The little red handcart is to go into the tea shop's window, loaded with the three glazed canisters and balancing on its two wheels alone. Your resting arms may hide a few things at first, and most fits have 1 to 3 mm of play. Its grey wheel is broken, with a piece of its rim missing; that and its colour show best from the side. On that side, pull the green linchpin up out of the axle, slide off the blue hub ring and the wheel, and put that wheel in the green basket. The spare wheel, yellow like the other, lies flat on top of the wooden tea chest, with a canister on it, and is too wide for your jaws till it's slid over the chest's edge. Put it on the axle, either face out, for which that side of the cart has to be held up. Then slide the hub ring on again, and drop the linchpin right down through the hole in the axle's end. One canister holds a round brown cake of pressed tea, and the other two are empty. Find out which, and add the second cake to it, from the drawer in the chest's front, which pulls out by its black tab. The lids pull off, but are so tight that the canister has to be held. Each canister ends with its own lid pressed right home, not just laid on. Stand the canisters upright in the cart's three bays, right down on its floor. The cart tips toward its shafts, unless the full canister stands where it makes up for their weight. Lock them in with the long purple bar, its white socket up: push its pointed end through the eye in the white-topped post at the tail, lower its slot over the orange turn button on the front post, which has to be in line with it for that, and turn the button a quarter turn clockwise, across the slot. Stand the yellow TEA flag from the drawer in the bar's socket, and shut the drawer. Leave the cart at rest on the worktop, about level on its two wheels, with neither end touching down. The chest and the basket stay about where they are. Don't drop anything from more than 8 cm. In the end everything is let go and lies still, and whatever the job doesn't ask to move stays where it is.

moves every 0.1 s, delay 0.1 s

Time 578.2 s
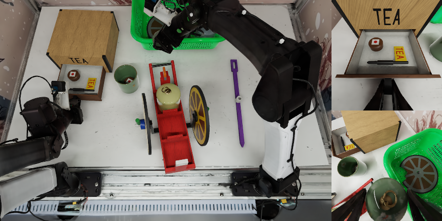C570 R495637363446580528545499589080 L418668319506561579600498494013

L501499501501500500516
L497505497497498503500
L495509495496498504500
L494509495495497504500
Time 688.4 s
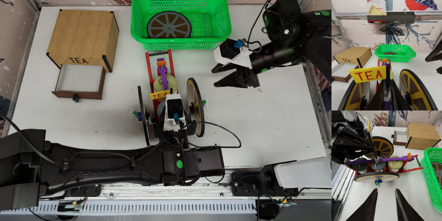C570 R533621316423564495492498600034 L502623302492514599600499508010

L499519500499500504491
L499518500499500504491
L499517500499500504491
L499517500499500504491
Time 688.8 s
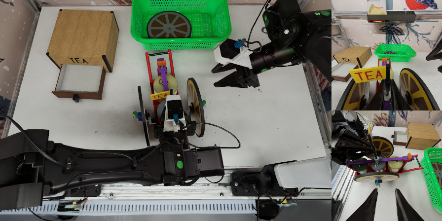C570 R533621316423564495492498600034 L501624302492514599600499508010

L499515500499500504491
L500509500
L500504500
hold
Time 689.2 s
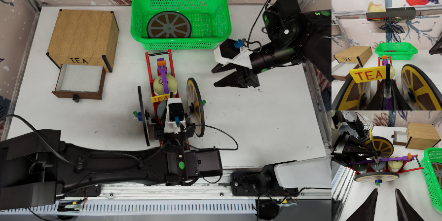C570 R533621316423564495492498600034 L501628302492514599600502508010

hold
L500501500500500500515
L500501500500500500515
L500501500500500500512
hold
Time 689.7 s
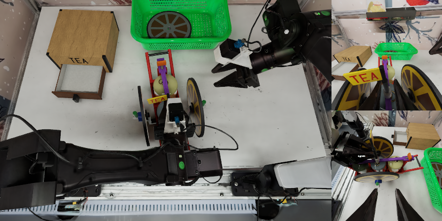C570 R533621316423564495492498600034 L501628302492514599600502508023

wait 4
L501499491499503500500
L503497483498506499500
L501488476494512499500
L498476474490516499500
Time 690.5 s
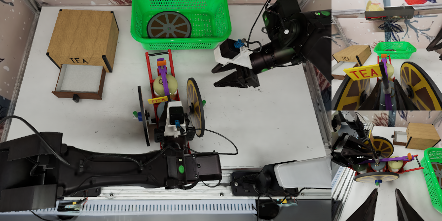C570 R533621316423564495492498600034 L502630299495515599600503504023

L482462477485519498500
L472455480482520498500
L454467485480519501500
L442482489480518506500
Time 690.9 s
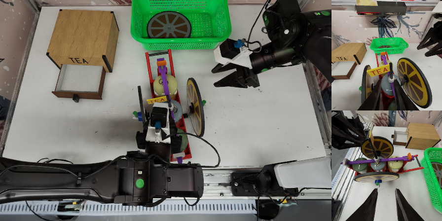C570 R533621316423564495492498600034 L495619292513529595599497487023

L436507499480513510477
L435524508480509511477
L439537517481504511491
L445542519482503509500
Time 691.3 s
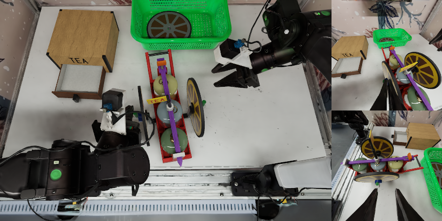C570 R533621316423564495492498600034 L473619293519547586598496480000

L451541520483503506500
L456538520485503503500
L461535521488504500500
L465533523490506499500
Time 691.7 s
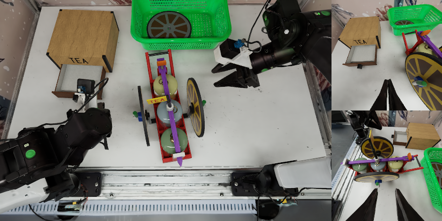C570 R533621316423564495492498600034 L450634301505565576600502491000

L468531526493507497500
L471528529496508496500
L475524532500509496500
L476522534502509497500
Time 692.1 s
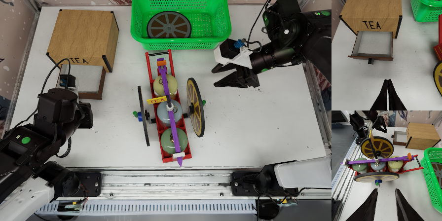C570 R533621316423564495492498600034 L432649306499576564600501501000

L484516533506509497500
L490511532509509497500
L499509527512509498500
L504506525514508499500
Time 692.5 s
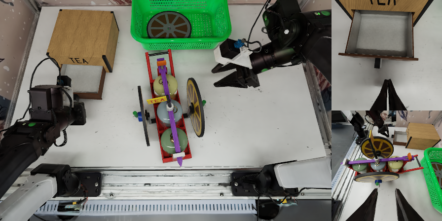C570 R533621316423564495492498600034 L423663310500583556600499501000

L505497522514507500500
L504488521513505500500
L503480529515504500500
L503481533514503499500
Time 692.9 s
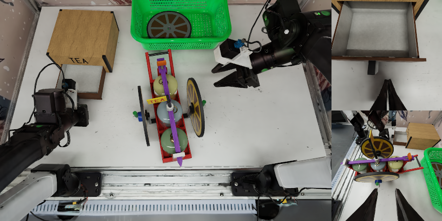C570 R533621316423564495492498600034 L424668312503581559600498497000

L503484535513502499500
L503481538515502499500
L503476547518502499500
L503472555520502499500
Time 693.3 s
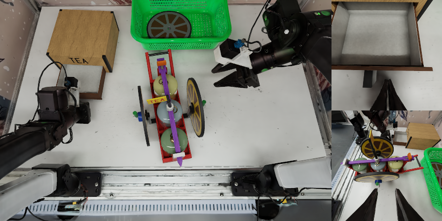C570 R533621316423564495492498600034 L424671315504580559600498496000

L504471559521502499500
L504470560522502499500
L504471559522502499500
L504471559522502499500
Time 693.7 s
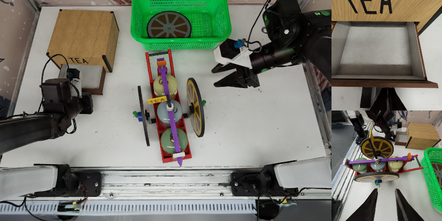C570 R533621316423564495492498600034 L424672326504576565600498496000

L505471557521502499500
L505471555520502499500
L504472543518501499500
L503472532516501499500
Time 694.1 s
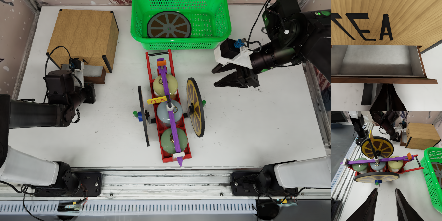C570 R533621316423564495492498600034 L425672337504570572600498496000

L503473523513501499500
L503473521512501499500
L503474520512501499500
L503474520512501499500
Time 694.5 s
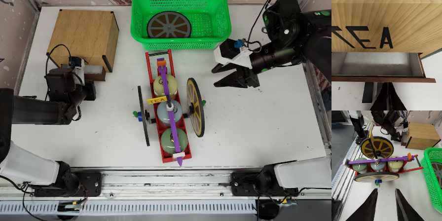C570 R533621316423564495492498600034 L425671339504568573600498496000

L503475519511501499500
L502479516509501500500
L502485510506501500500
L502492505503501500500
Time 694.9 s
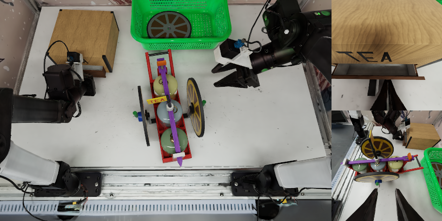C570 R533621316423564495492498600034 L425667343505563578600499495000

L501496501
L501498500
hold
hold
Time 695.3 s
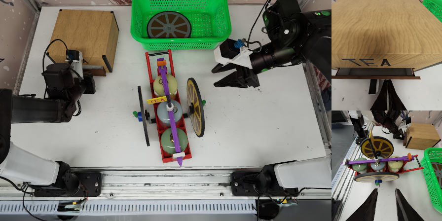C570 R533621316423564495492498600034 L425665345505560580600498495000

L500502499
L500502498
L500502499
L500502499
L500502498
L500502498
L500503498
L500503498
L500503498
L500503498
L500503498
L499502499
L499502499
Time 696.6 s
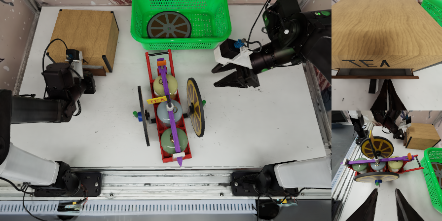C570 R533621316423564495492498600034 L426665345505560580600498495000

L499502499
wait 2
L500501503
L500501506
L500501507
L500503508
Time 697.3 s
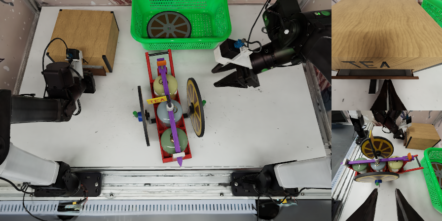C570 R533621316423564495492498600034 L426664345505560580600498495000

L500504509
L500504509
L500504509
L500504509
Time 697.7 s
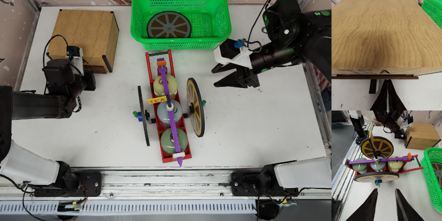C570 R533621316423564495492498600034 L426664348505560580600498494000

L500504508
L500504509
L500503511
L500502512
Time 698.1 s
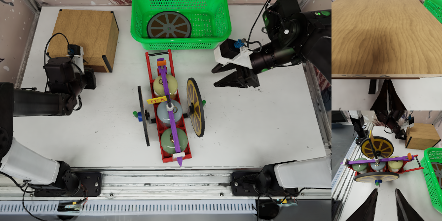C570 R533621316423564495492498600034 L426665349505562579600498494000

L500500500500500500500
L500500500500500500500
hold
hold
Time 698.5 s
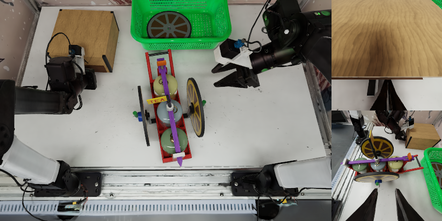C570 R533621316423564495492498600034 L426667349505563577600498494000

R511484501502500501500 L499489488
R522468502504500502500 L499478475
R527459503505499502500 L498463465500500500540
R526461500504498503500 L498458461499500500540
R514479493499497503500 L498464462496500500526
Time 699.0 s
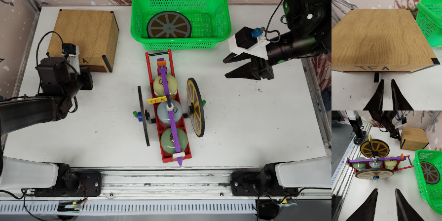C570 R540611319423564502495490599034 L425655344506558581600498494026

R505494491496496503500 L498475461492500500500
R499501492495497502500 L498488465488500500500
R498501496497498502500 L499491470488501500500
R497501499498499502500 L499497481491501501500
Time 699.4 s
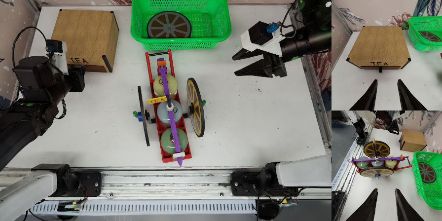C570 R543608317423563501493490599034 L425640335506557582600498494039

R498500500498499502500 L499504488493500501500
R498501500 L498510492494500500500
L498508496495500500500
L499505498
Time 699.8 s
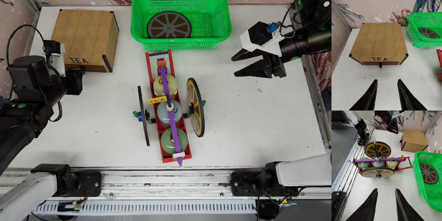C570 R542608317422563499492492599034 L425639332506561579600498493039

L498503500
L498501501
L498500501
hold
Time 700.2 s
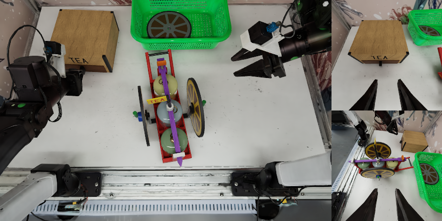C570 R542608317422562499492492599034 L425640331506563578600498494039

hold
hold
hold
hold
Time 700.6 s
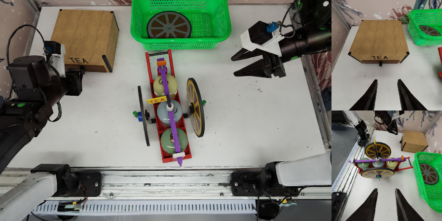C570 R542608317422562499492492599034 L425640331506563577600498494039

hold
hold
hold
hold
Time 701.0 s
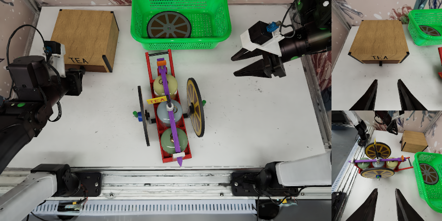C570 R542608317422562499492492599034 L425640331506563577600498494039

hold
hold
hold
hold
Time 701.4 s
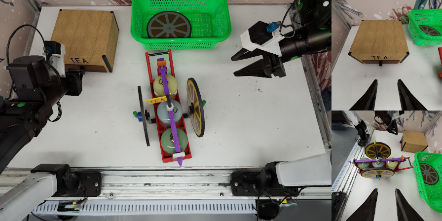C570 R542608317422562499492492599034 L425640331506563577600498494039

done
